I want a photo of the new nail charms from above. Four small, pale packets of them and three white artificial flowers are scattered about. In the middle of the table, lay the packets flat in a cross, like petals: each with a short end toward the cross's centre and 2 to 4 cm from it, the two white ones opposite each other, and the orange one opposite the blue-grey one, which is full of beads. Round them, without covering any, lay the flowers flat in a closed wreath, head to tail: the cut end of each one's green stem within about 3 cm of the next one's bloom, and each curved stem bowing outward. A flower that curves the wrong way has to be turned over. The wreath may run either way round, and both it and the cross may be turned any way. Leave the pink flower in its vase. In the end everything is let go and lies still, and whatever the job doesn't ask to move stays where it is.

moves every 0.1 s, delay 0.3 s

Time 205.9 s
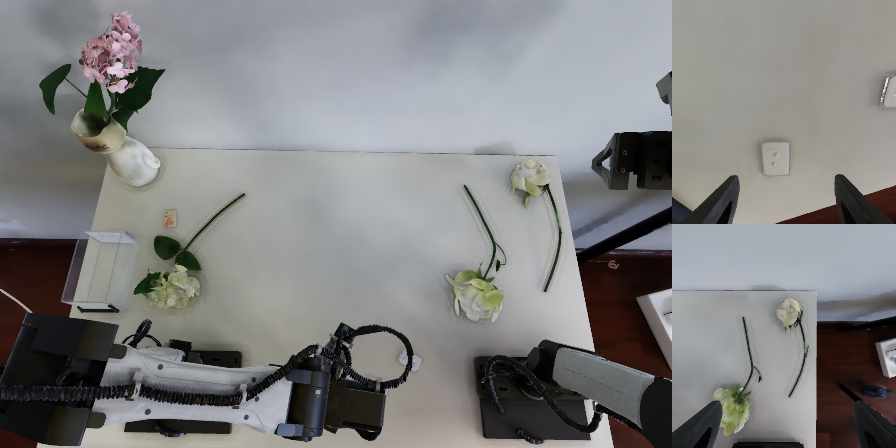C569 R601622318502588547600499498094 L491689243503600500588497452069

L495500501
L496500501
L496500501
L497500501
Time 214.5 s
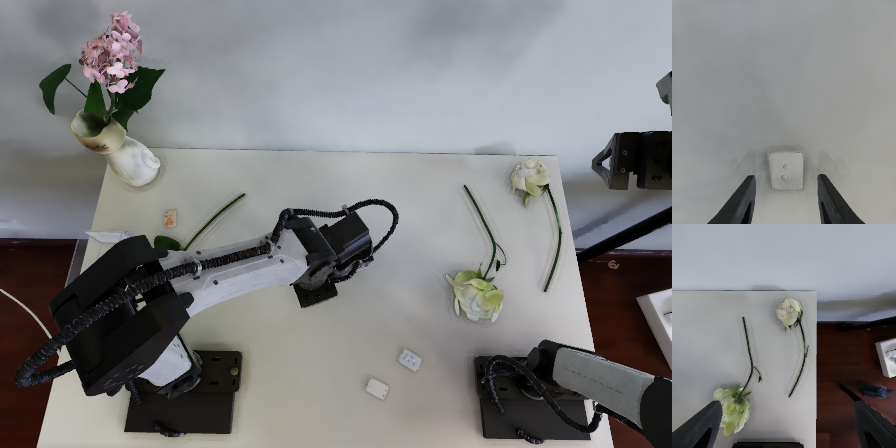C569 R601622318502588547600499498094 L488694291498600502536502407045

L524476450498526501500
L528486441497528502500
L531494435497529502510
L533500436496529502510
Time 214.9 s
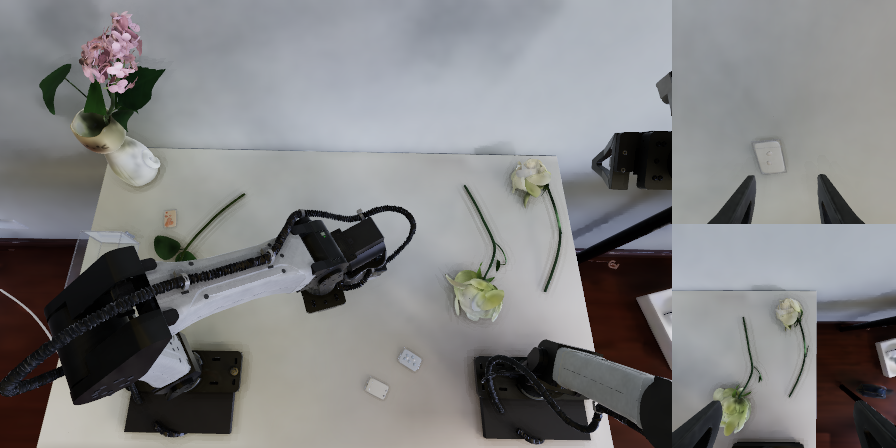C569 R601622318502588547600499498094 L495687284500600503520503402045

L534505437496528503505
L535506438496528503500
L532507443496525502500
L527509449496523501500
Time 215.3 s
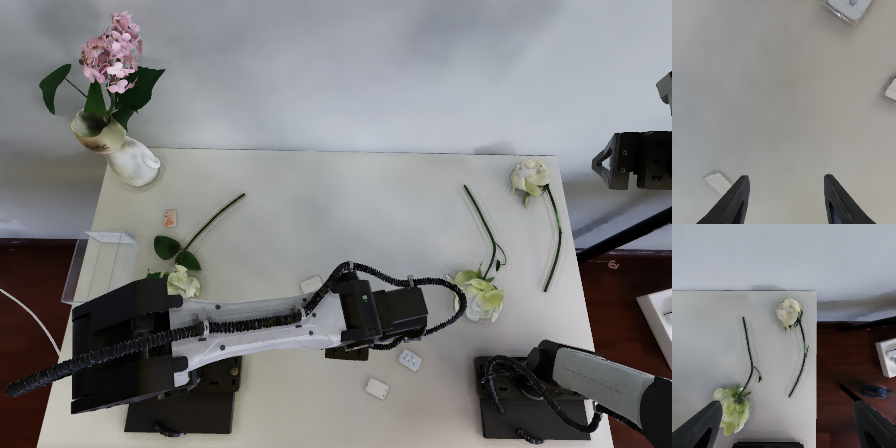C569 R601622318502588547600499498094 L508686264501600503486503401054

L516511464497516502500
L510511475497511501500
L506507486497505500500
L505502491497503499500
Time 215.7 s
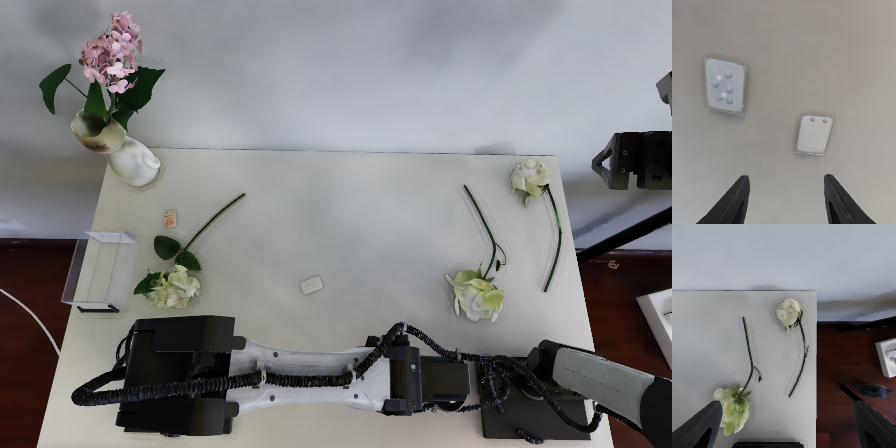C569 R601622318502588547600499498094 L518690248499600502461502408054

L504499493497502499500
L503499493497501499500
L503499493497501500500
L503499493497501500500
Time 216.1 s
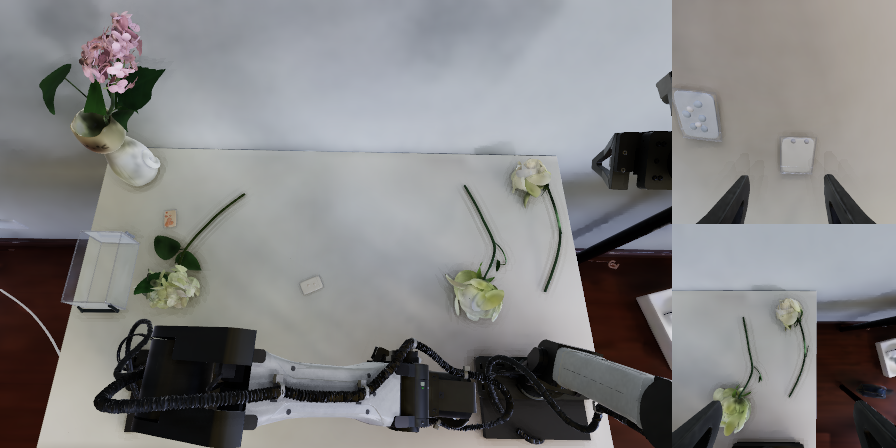C569 R601622318502588547600499498094 L518692247499600502458501409054

L502499494497501500500
L500499495
L499500496
L499500498
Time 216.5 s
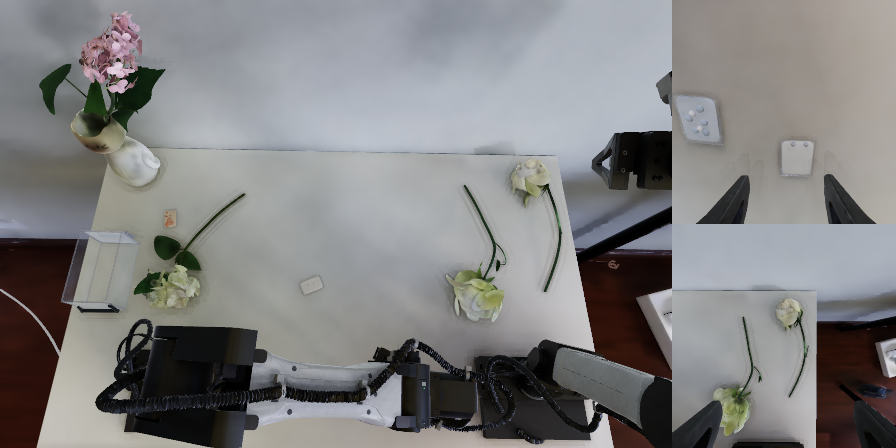C569 R601622318502588547600499498094 L519692246500600501458501409054

hold
hold
hold
hold
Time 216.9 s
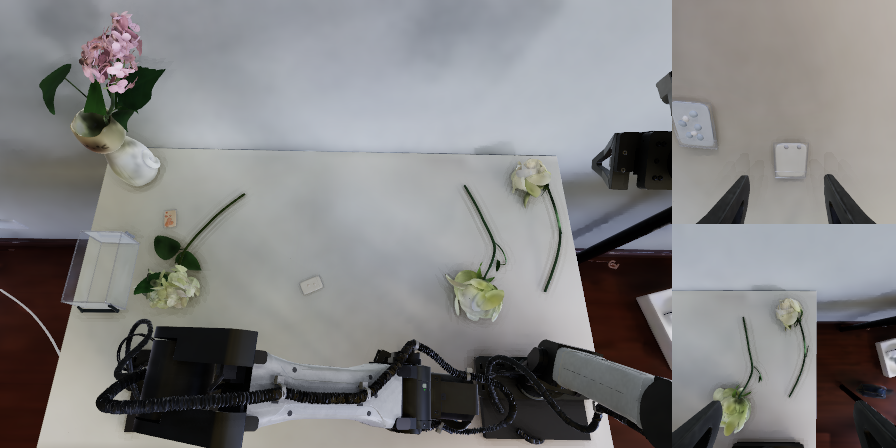C569 R601622318502588547600499498094 L519692245500600499457499410054

L498504500
L497508499
L496511499
L495514499
L493515500
L494514500
L495512500
L495511500
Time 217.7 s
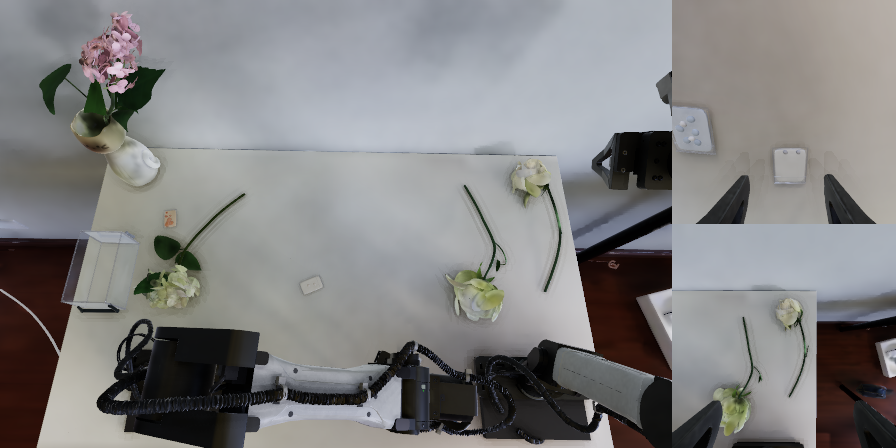C569 R601622318502588547600499498094 L519693245500600499457499410054

L494510500
L494509500
L494508500
L494507500
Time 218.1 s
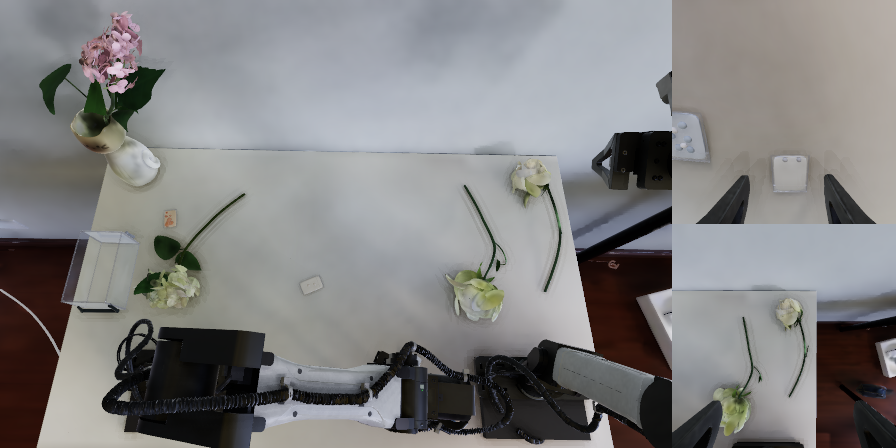C569 R601622318502588547600499498094 L520695245501600499457499410054

L493507500
L493507500
L494506501
L498503501
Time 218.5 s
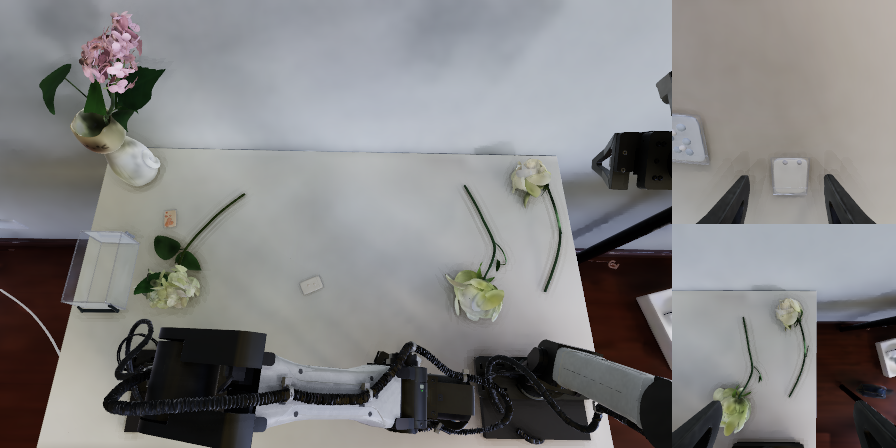C569 R601622318502588547600499498094 L520695244501600499457499410054

hold
hold
hold
L500501501500499500460
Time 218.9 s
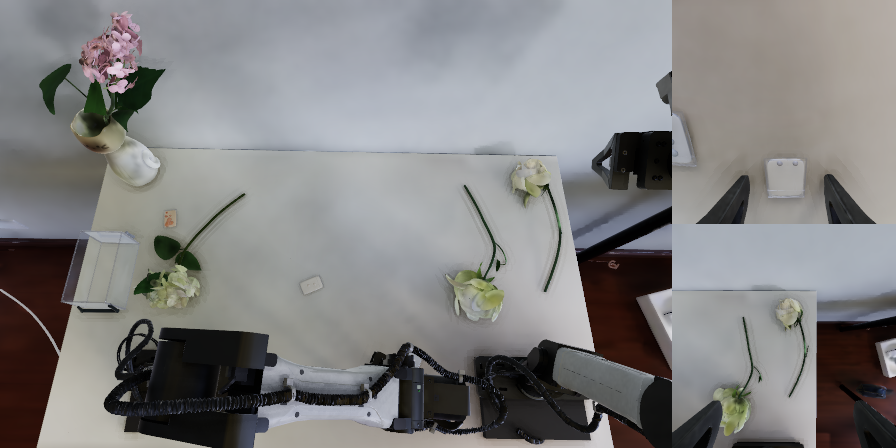C569 R601622318502588547600499498094 L518697244499600499456499410054

L499501501500499500460
L499500501500499500477
L498500500500499501487
L498500500500499501488
L498500500500499501488
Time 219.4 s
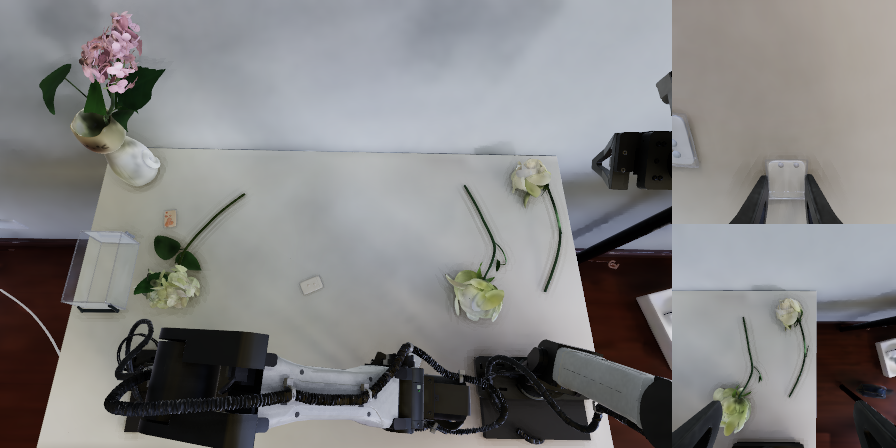C569 R601622318502588547600499498094 L519697244500600499456499410026

L498490502
L498479504
L496470516500495501490
L495461527500490501490
L494461549500481499490
L493463563500473498490
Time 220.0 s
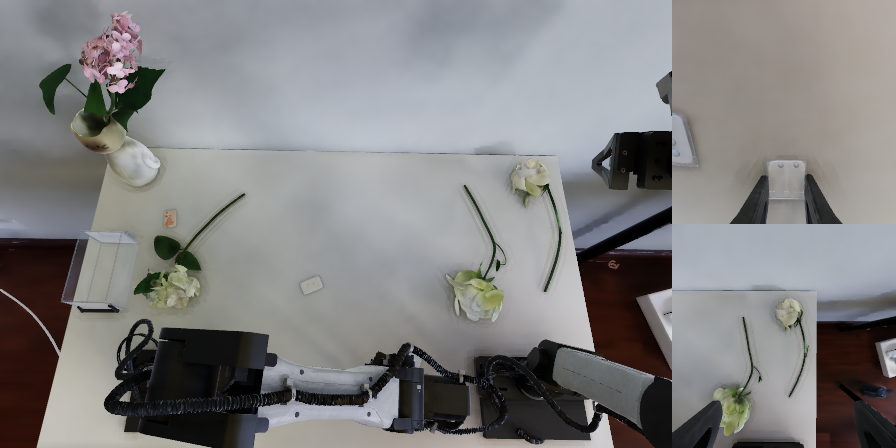C569 R601622318502588547600499498094 L518696245498600499457499410026

L490471572500468498490
L489477573500466499490
L490480573500465498490
L491481573501465498490
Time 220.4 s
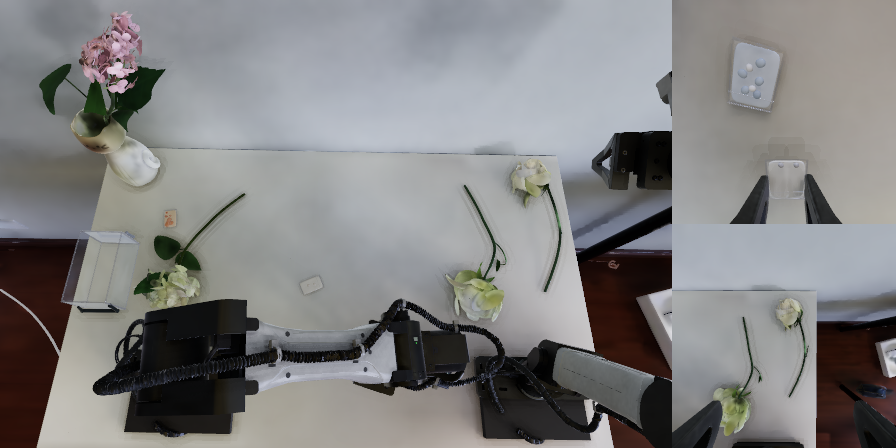C569 R601622318502588547600499498094 L516691263498600499480498402026

L492490566500468499490
L492500559500472500490
L492512541499480502490
L495517529499487501490
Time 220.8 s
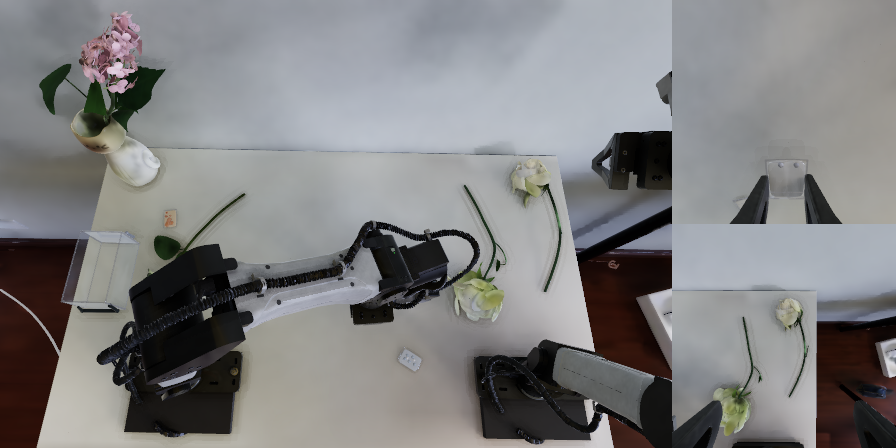C569 R601622318502588547600499498094 L513687288502600500518499402026

L501513517500493499490
L506509512501496497490
L506503508502498497490
L504501506
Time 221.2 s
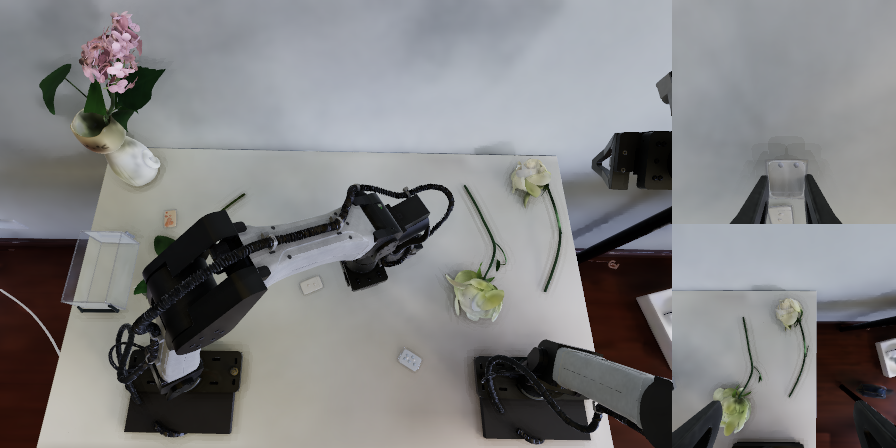C569 R601622318502588547600499498094 L510694297497600497534498406026

L501500505
L500500504
L499500503
L498500503
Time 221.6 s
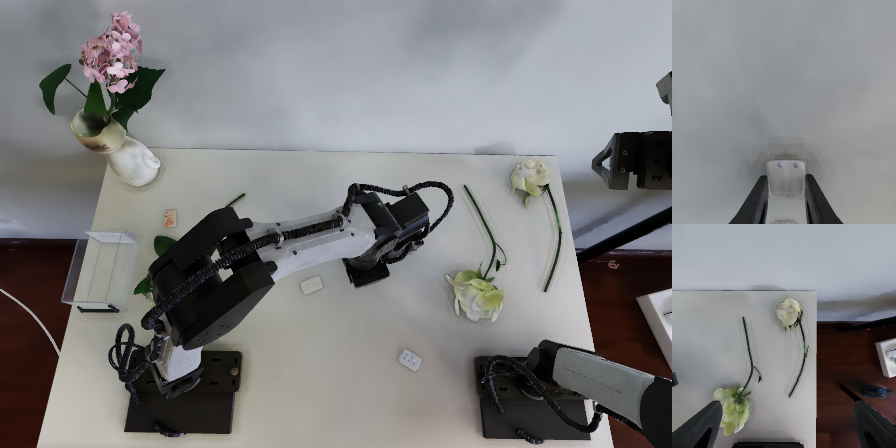C569 R601622318502588547600499498094 L511695299500600499534499406027

L498500503
L498500503
L499500502
hold
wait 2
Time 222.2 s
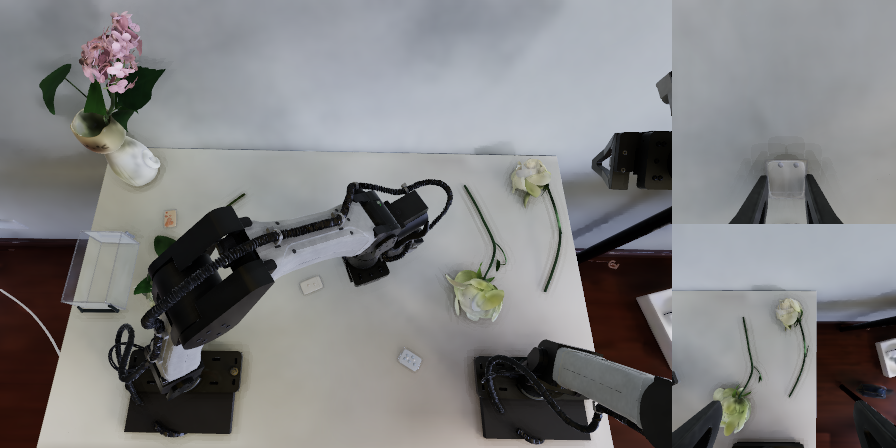C569 R601622318502588547600499498094 L511695299500600499535499406027

R491510491498496498462 L500502500
R481520482496492496462 L500505500
R469533469493487494480 L500504500500500500520
R462537461493484491500 L500503500500500500520
R461539457494483490500 L500501500500500500515
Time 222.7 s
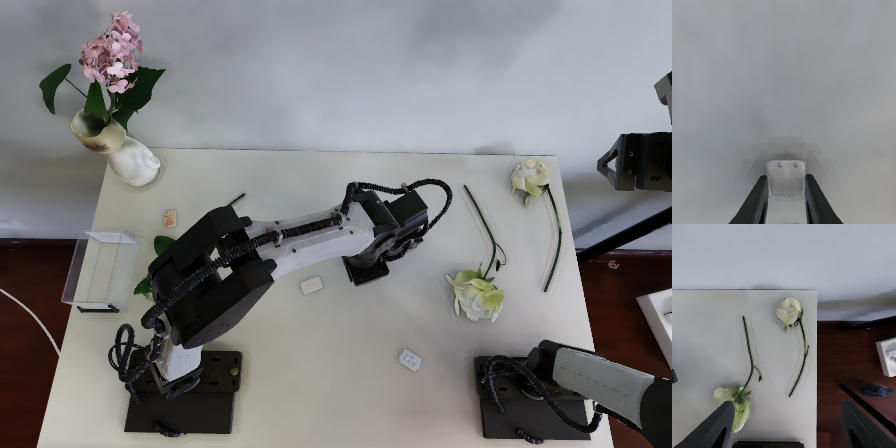C569 R598626317500590544600500501057 L511695299500600499535499406027

R462542457493483490500
R464544459493485490500 L500492500
R464545460493486491500 L500484500
R464546460493487491500 L498473500
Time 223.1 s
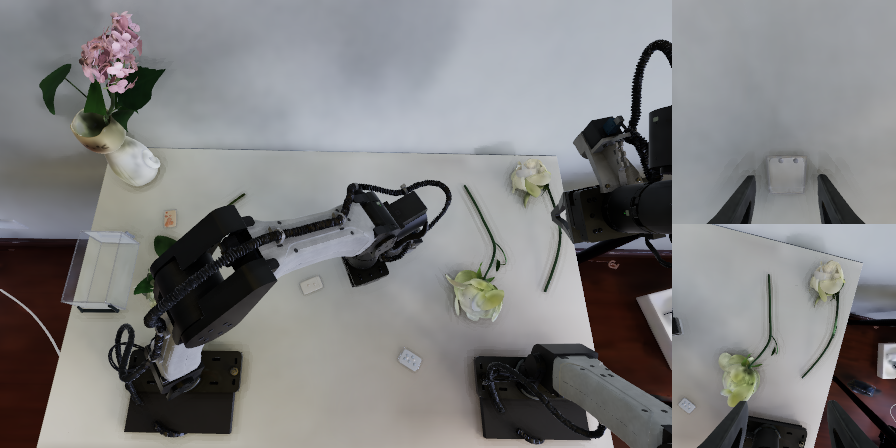C569 R583639302497594533596494527057 L511696299500600499535499406045

R464545461494488493500 L496461500
R464545462494488494500 L487445501502498499500
R463545462494489495500 L477431500503496498500
R461546462494489496500 L459426500507489497500
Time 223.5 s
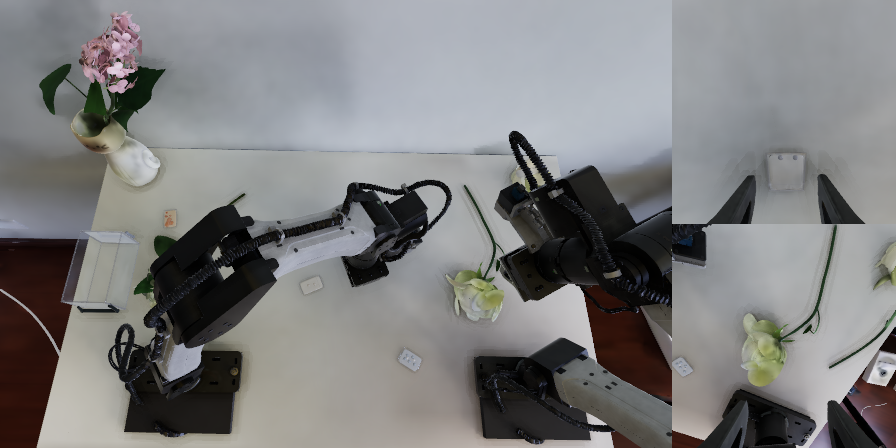C569 R568655287499598521585490552057 L511694299499600498536499407045

R459548462493488496500 L446429499510484497500
R457549462492488498500 L431441497512478497500
R454548460491487500500 L421453495513474499500
R456547462491488502500 L418459497514471498500
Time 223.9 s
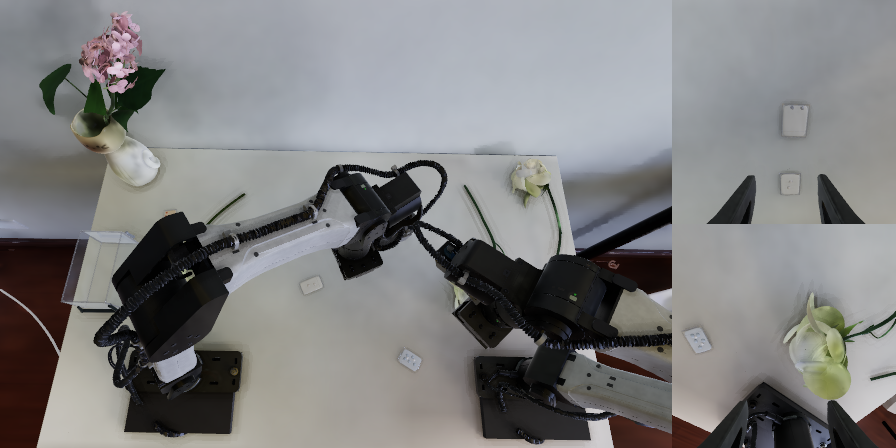C569 R555670273502599512570490570057 L504676300505600503543501410045

R460545464491489502500 L420460499515470496500
R471538474493493503500 L421460500516470494500
R480531482494496503500 L422461499515471494500
R490518490496499502500 L422462498515472493500
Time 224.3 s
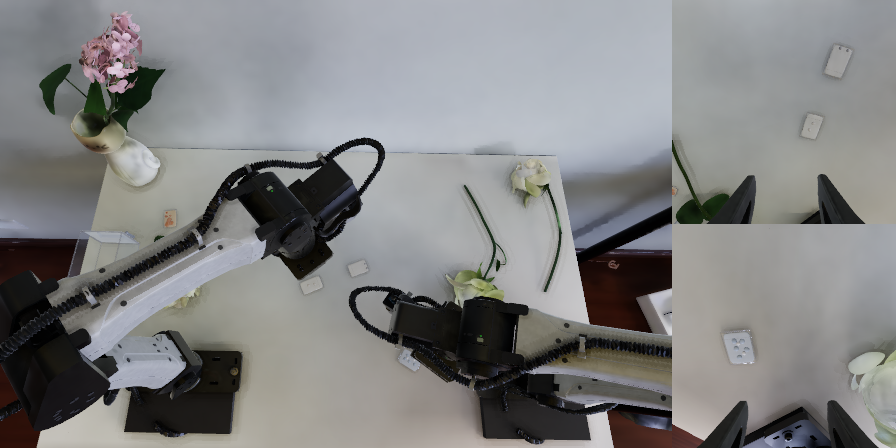C569 R541685262503600506556494583057 L480664299508598517567507426045

R497510493497500501500 L422464496514473492500
R501506494 L424466494513475491500
R505505494498501498500 L430467492512480490500
R507505495498501497500 L445471491510487490500
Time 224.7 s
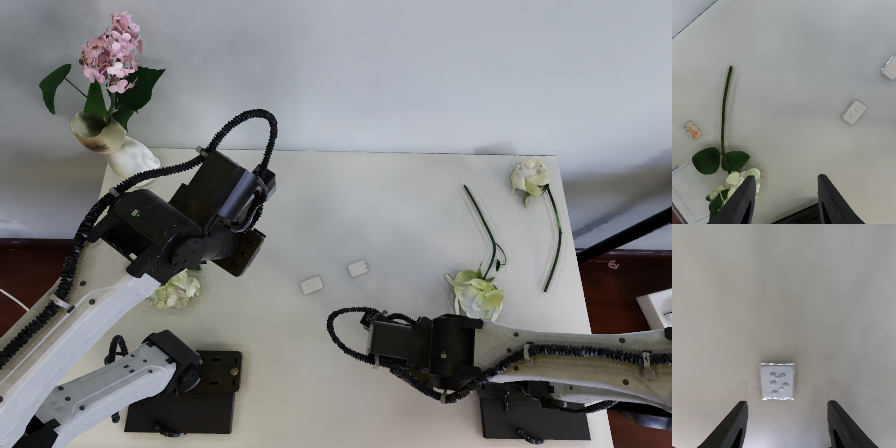C569 R535691258499600502553499585057 L455652301509593535590508457045

R509505495498501496500 L460472492510494490500
R508504496498500496500 L486476496509503493500
R506503497499500497500 L503480498508509496500
R505501498 L514484499507513498500
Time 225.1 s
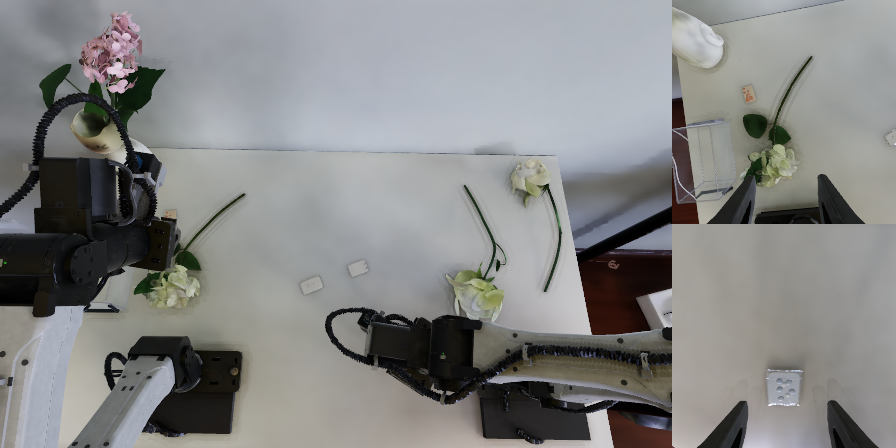C569 R535692258498600502553500585057 L430645299503589545600501490045

R505501499 L510485499506509499500
R504500499 L508485499506507500500
R504500500 L505486500506505501500
R503499500 L504488499505504501500
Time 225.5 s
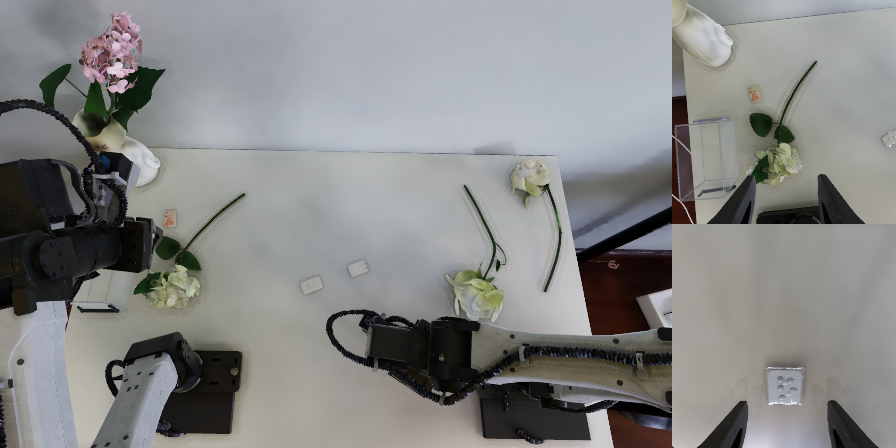C569 R536693257499600501553500585057 L429644299509588547599497487045

R502499500 L503492499504502501500
L502496499
hold
hold
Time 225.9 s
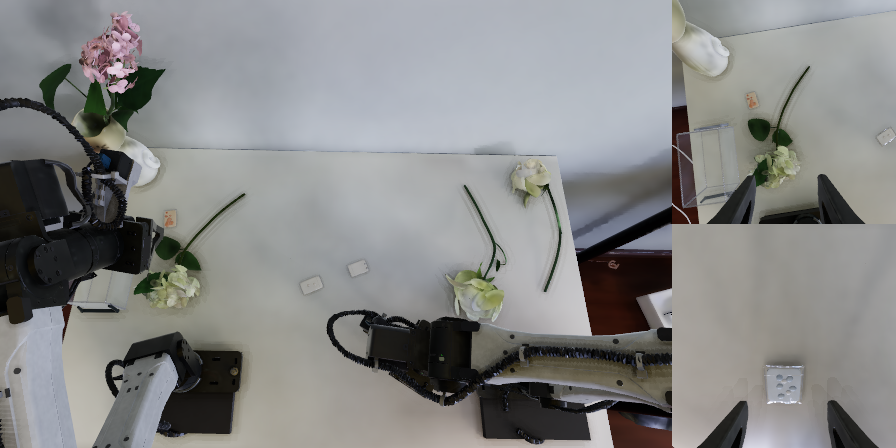C569 R536693257500600501553499585057 L430640299510586550599498483045

hold
hold
R497504500
R495508500
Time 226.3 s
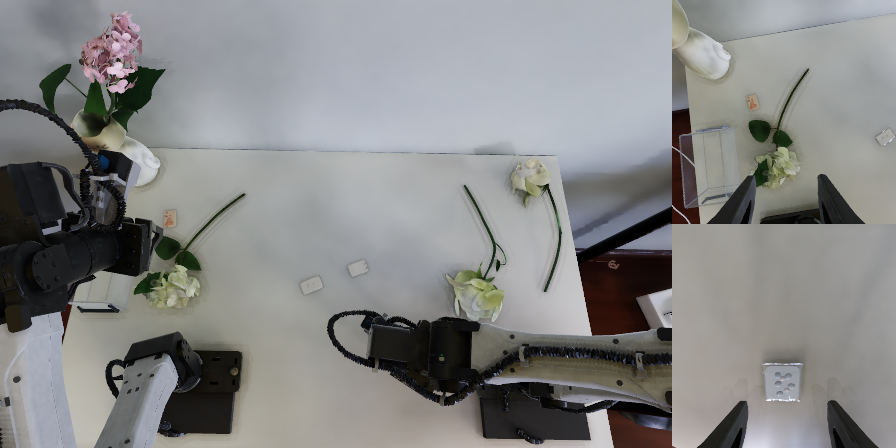C569 R537693257501600501553499585057 L431640299510585551598499483045

R494510500
R492511500
R491509501
R492508501500501503500
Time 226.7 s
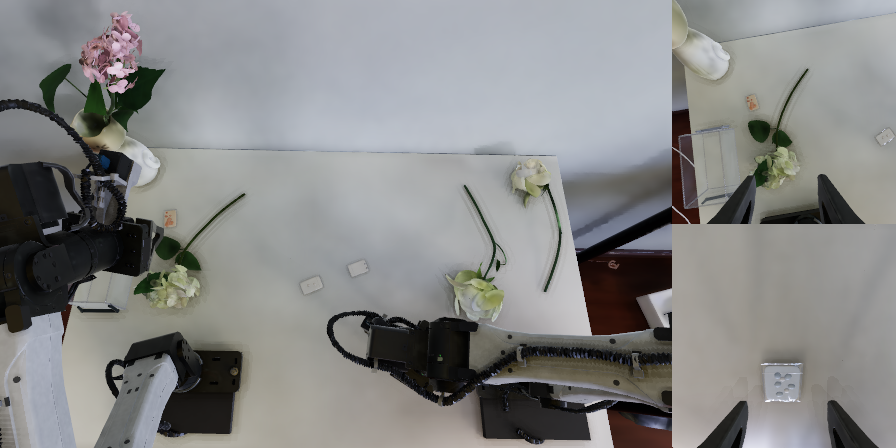C569 R537694257503600500553498585057 L431640299510585551598499482045

R492508501500501503500
R493508501500500503500
R493507501500500503500
R494505501500500503500
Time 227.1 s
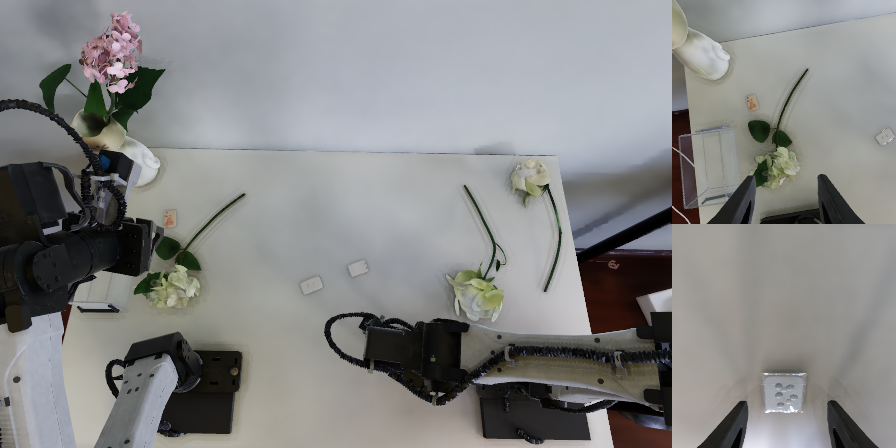C569 R537696257503600500553498585057 L431640299510585551598499482045

R493504501500500503500
R494503501500500503500
R493503501500500503500
R494503501500500503500
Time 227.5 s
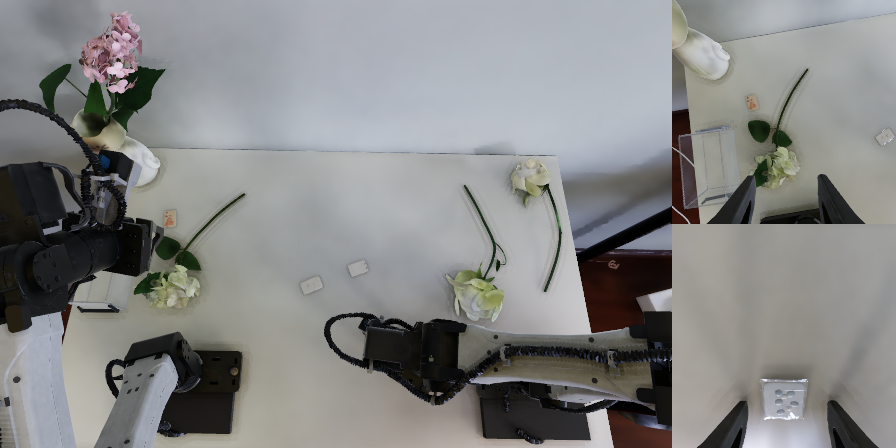C569 R537697257504600500553498585056 L431640299510585551598499483045

R494503501
R495503501
R495503501500500502460
R495503501500500502460
R498503502501500501476
R500503501501500500486
R500503501501500500486
R500503502501500500486
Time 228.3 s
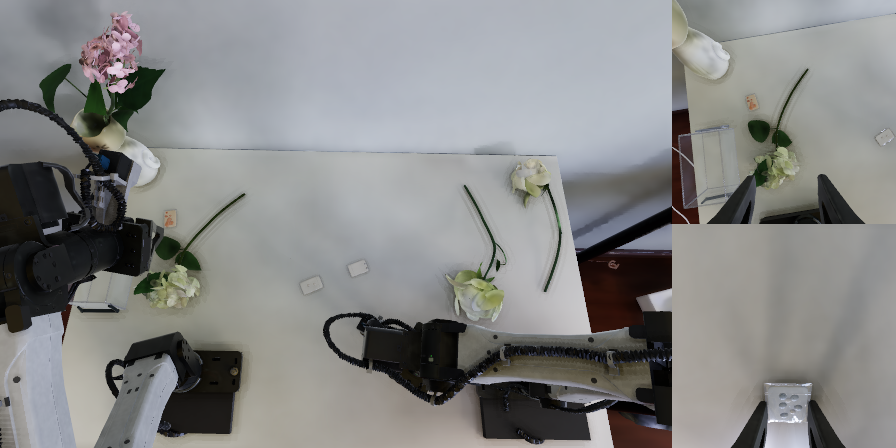C569 R535697256502600499553500585028 L431640299510585551598499483045

R500491503501502499490
R501480504500505498490
R490472513500512498490
R478465521500519499490
R463474535501527499490
R458488542500532497490
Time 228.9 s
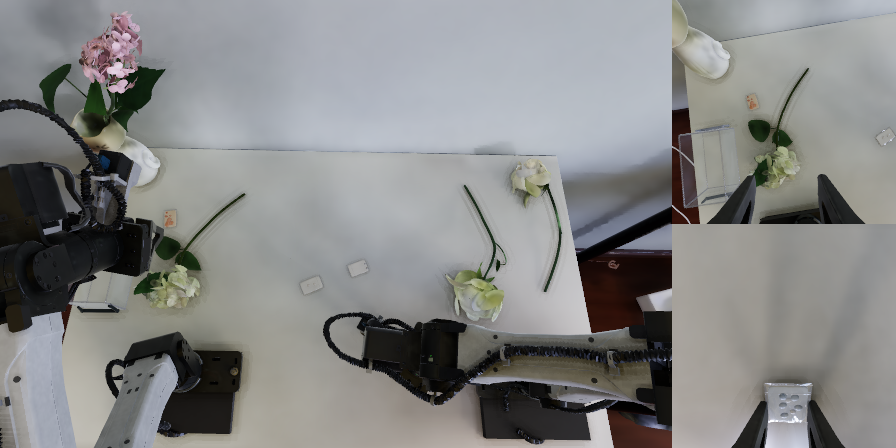C569 R535695257502600499555499584028 L431640299510585551599499483045

R456500546499534495490
R453503548499535497490
R458502541500530498490
R465503534500526498490
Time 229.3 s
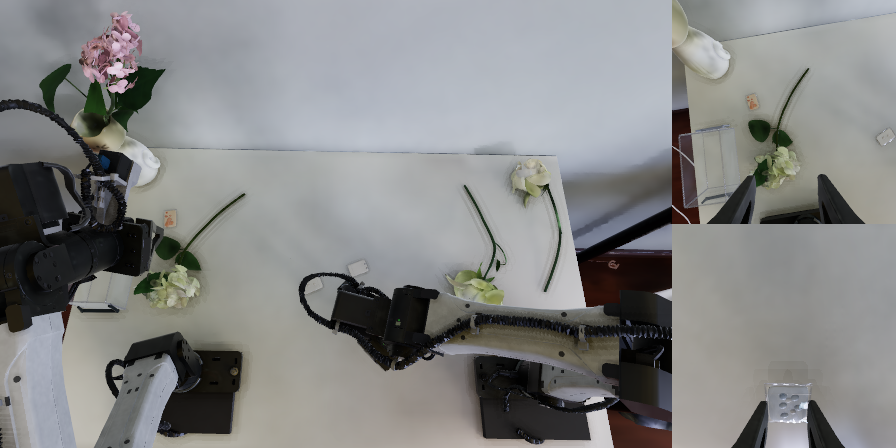C569 R519692270501600499577499564028 L430640299510585551599499483045

R481503520499518497490
R493503511499513497490
R501499505499508497490
R502495503499505498490
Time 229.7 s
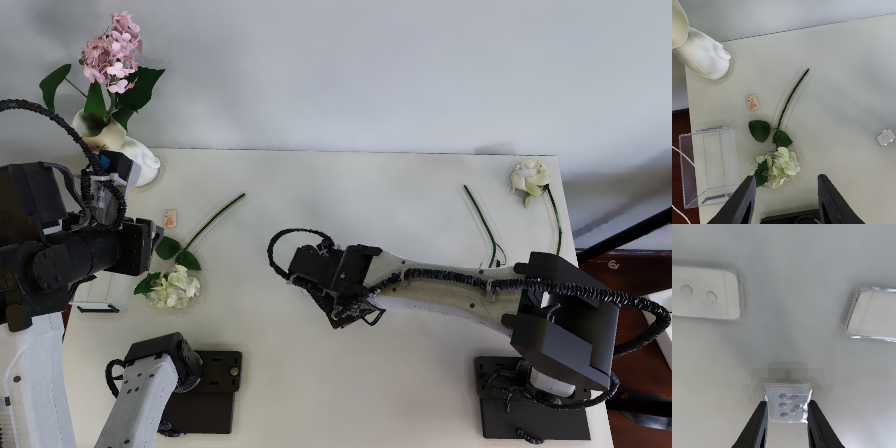C569 R505696282500600500591500542028 L430640299510585551599499483045

R501494503499503498490
R501494503500502498490
R501494503
R501494503
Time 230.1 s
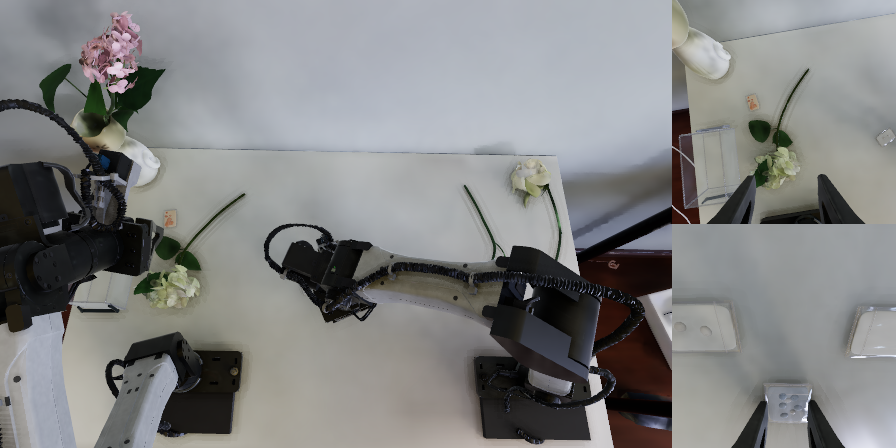C569 R505697282501600499593499537028 L430640299510585551599499483045

R502495502
R503497501
R504499499
R502500499
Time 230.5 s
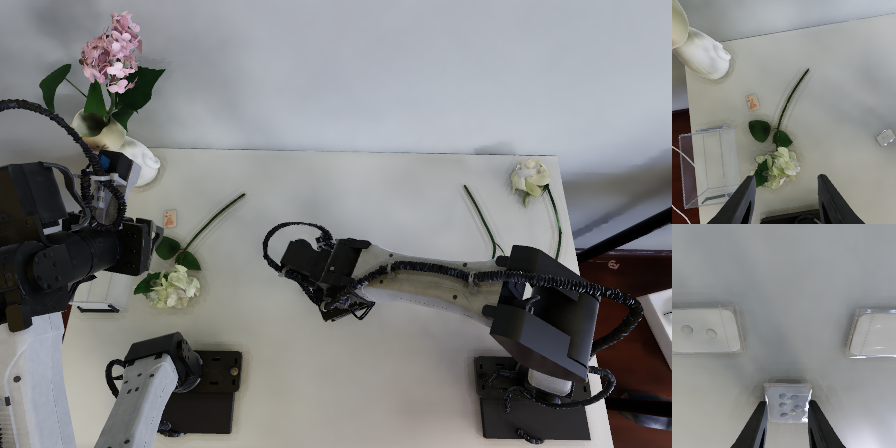C569 R505696283501600499593499536029 L430640299510585551599499483045

hold
hold
hold
hold
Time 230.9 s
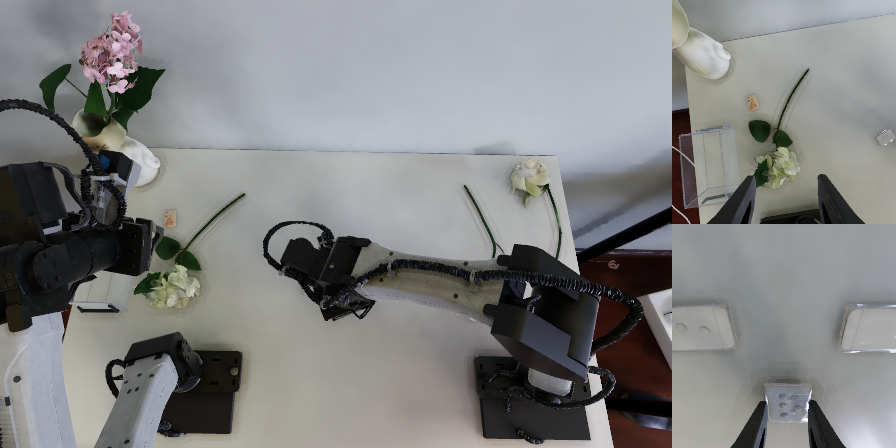C569 R506696283503600498593498536029 L430640299510585551599499483045

R499501500
R499503500
R499503500500500501519
R499503500500500501519
R499502501500500501514
R499502501
R499502501
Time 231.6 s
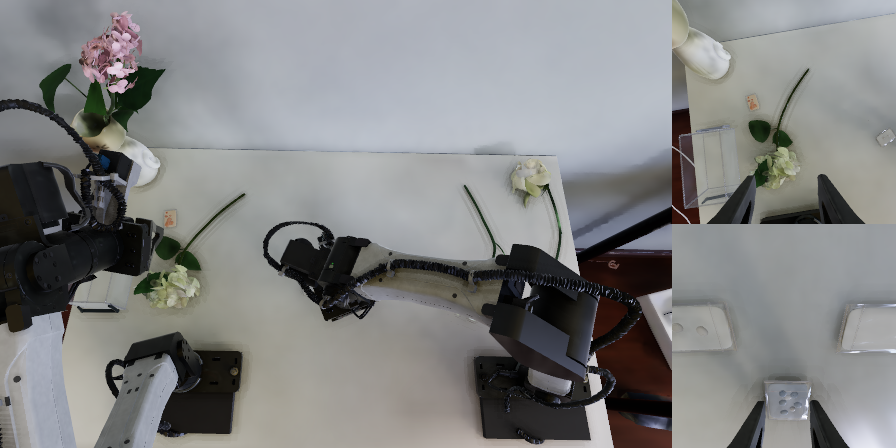C569 R506696283503600498593497536046 L430640299510585551599499483045

R499502501
R499494501
R499486501
R502474501
R504462501
R512444502
R518427502
R532423505501502502500
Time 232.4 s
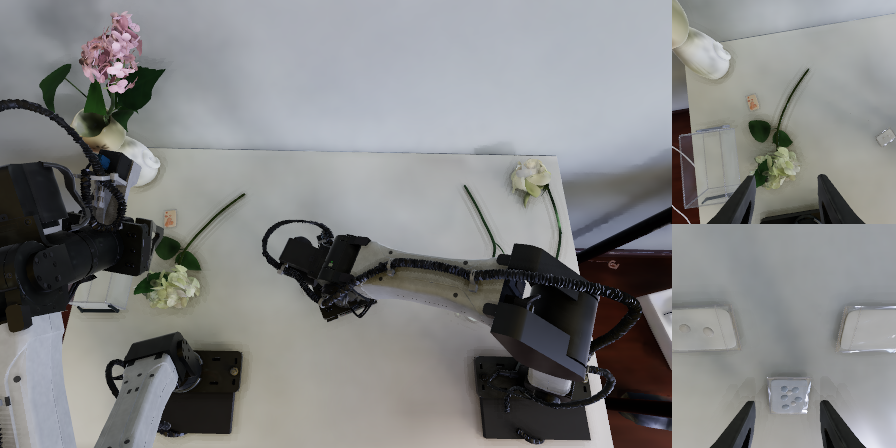C569 R505694283504600498593497535046 L430640299510585551599499483045

R544429505501503501500
R565455505500507499491
R577477505499509497491
R587496504498511496495
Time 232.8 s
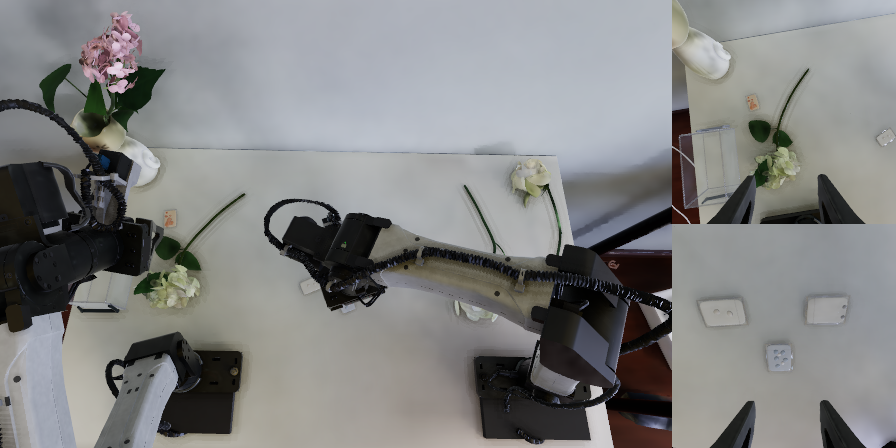C569 R510675287500600500595500531046 L430640299510585551599499483045

R586503506499512497500
R582504507500512500500
R578504509502511501500
R574504512503510502500
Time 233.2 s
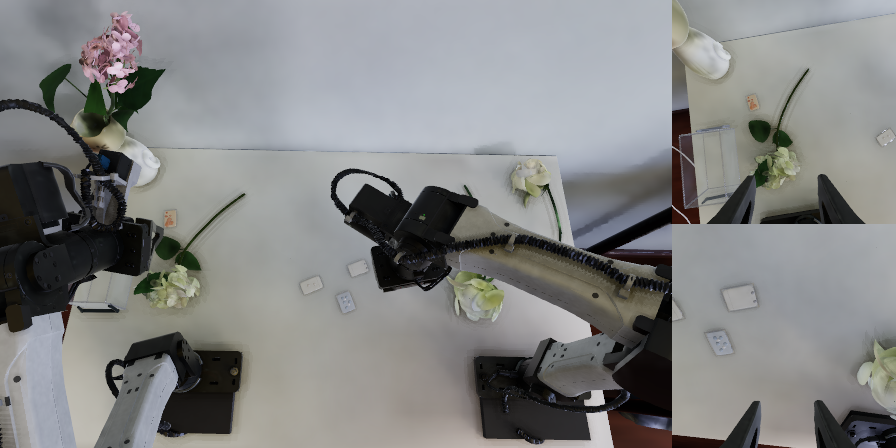C569 R535672290503600497599497514038 L430640299510585551599499483045

R572506513504509503500
R573507514504508502500
R573508514504507502500
R572508514505506501500
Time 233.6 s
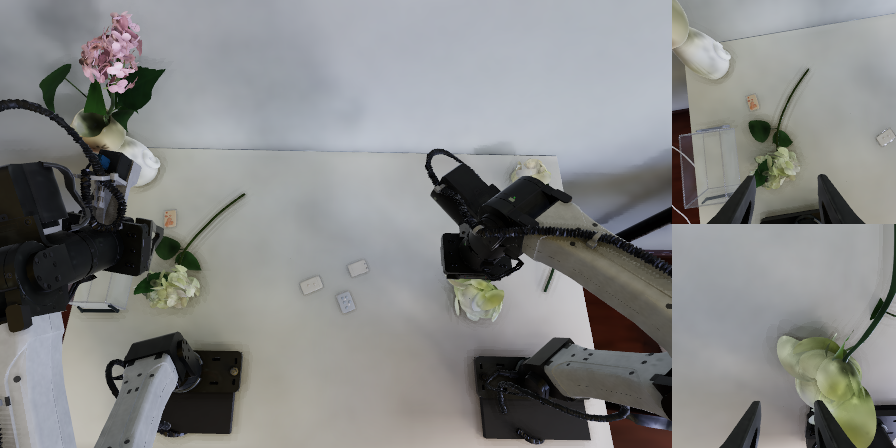C569 R562675294502600495600497491038 L430640299510585551599499483045

R572509514505505501500
R570511514505504500500
R568514515504503500500
R555522514503500499500
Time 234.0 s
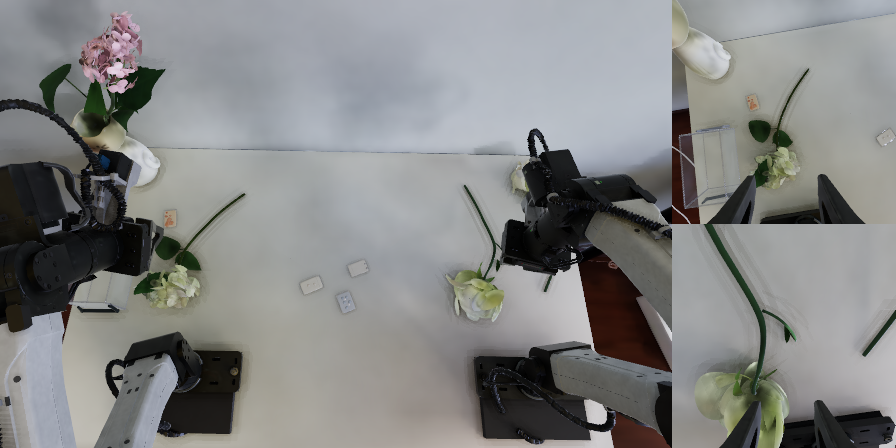C569 R587678299500600495595499470038 L430640299510585551599499483045

R544526514504498499500
R527524514505494498500
R516524511505493498500
R507517506503494498500
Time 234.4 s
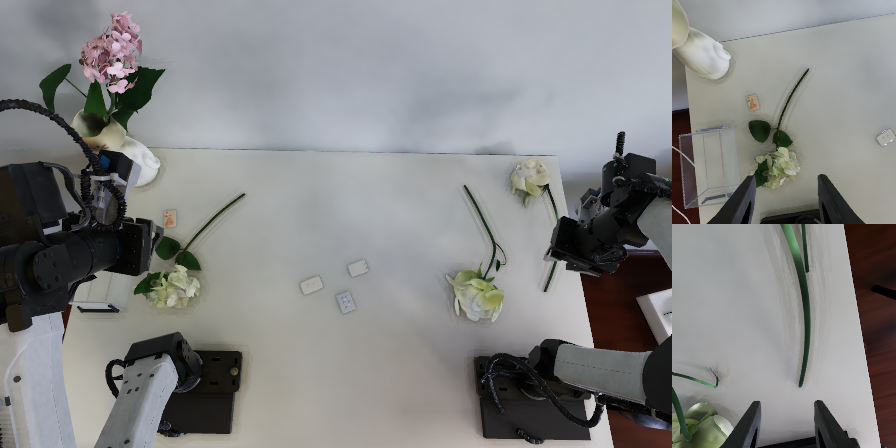C569 R607685301498600495591500458038 L430640299510585551599499483045

R504509503503495498500
R502503503503496498500
R501501500502496498500
R501501499501496499500
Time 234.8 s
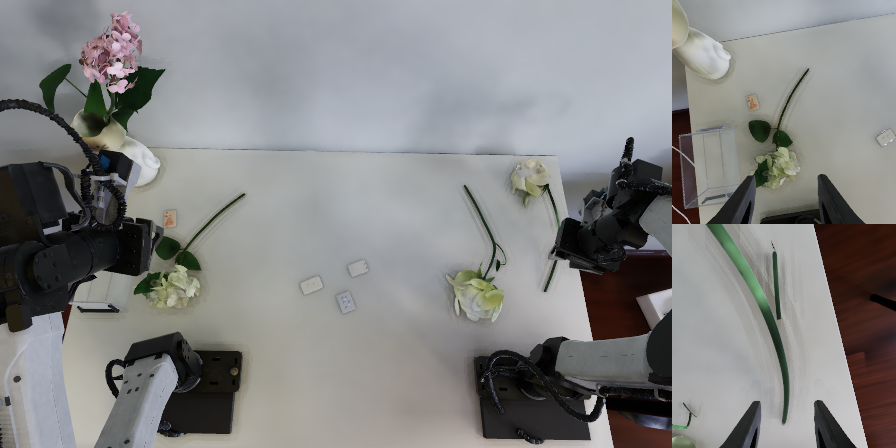C569 R611691303498600498592501461038 L430640299510585551599499483045

R500501498501496499500
R500500498501497499500
hold
R501497501
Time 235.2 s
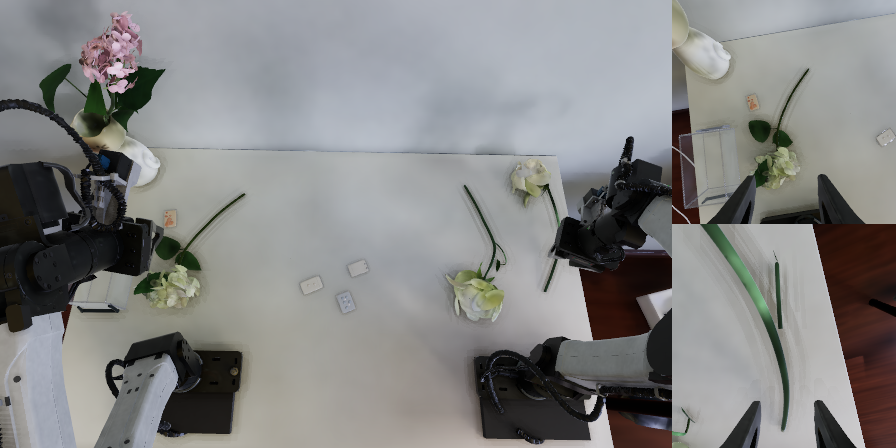C569 R611691304499600499593501462038 L430640299510585551599499483045

R501497502
R501497502
R501497501
hold
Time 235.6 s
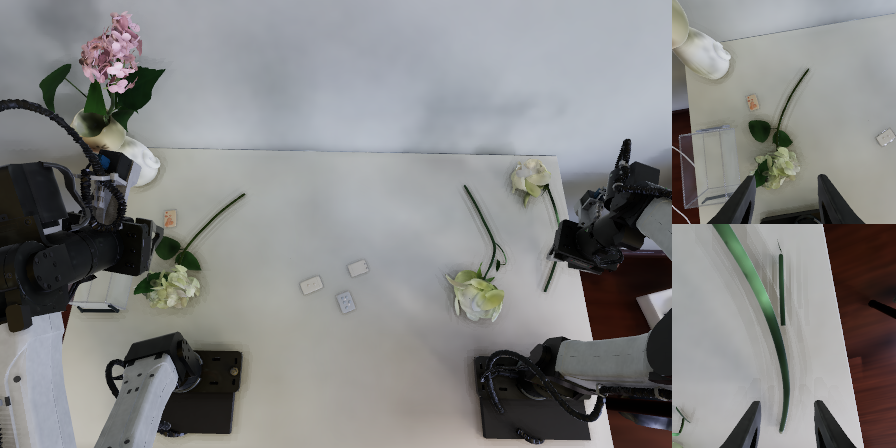C569 R611692303499600499593501464038 L430640299510585551599499483045

hold
hold
hold
R500506500
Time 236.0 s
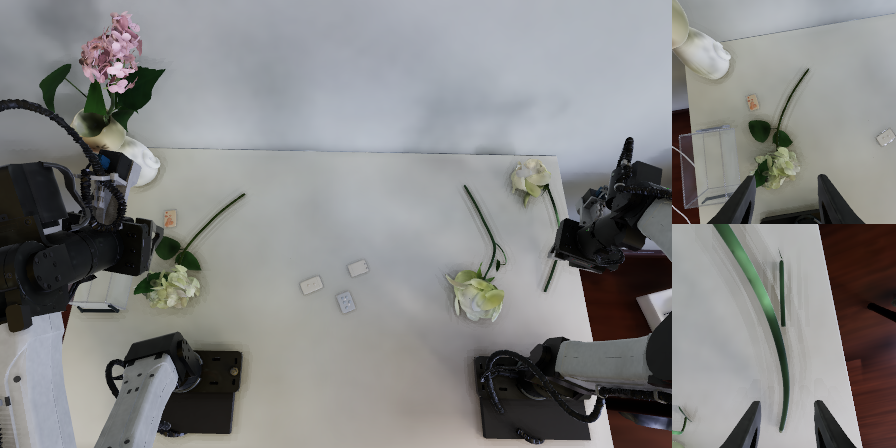C569 R611691304499600500593501464038 L430640299510585551599499483045

R500513500
R500516500
R500518500
R500515501
R500514500
R500512500
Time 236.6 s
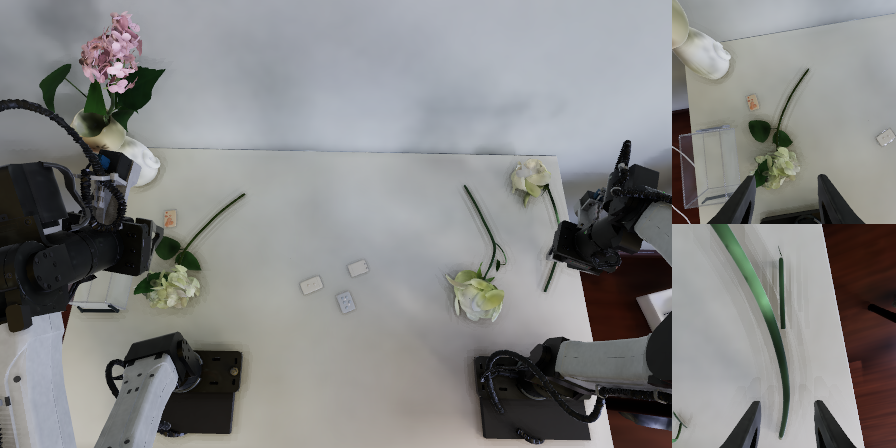C569 R611693304500600501593501464038 L430640299510585551599499483045

R499512500
R499511499497500501500
R499510498497500501500
R499509497497500501500
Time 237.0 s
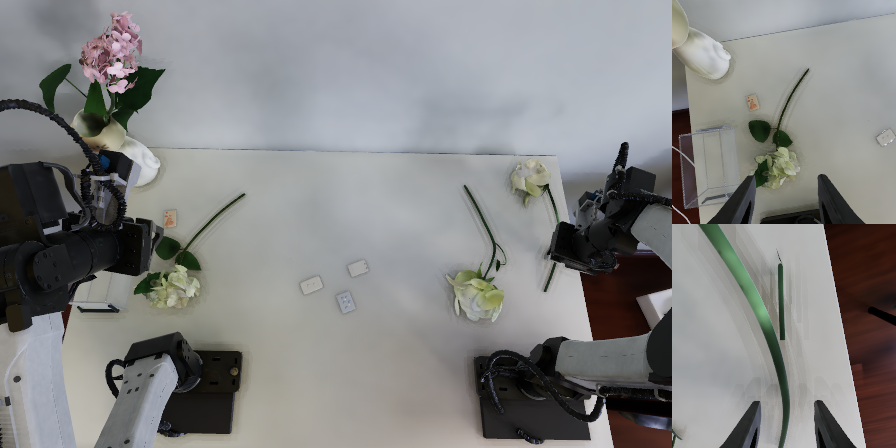C569 R611695304500600502593501464038 L430640299510585551599499483045

R498508497497500501500
R498508497496500501500
R498508497496500501500
R499507497497500501500
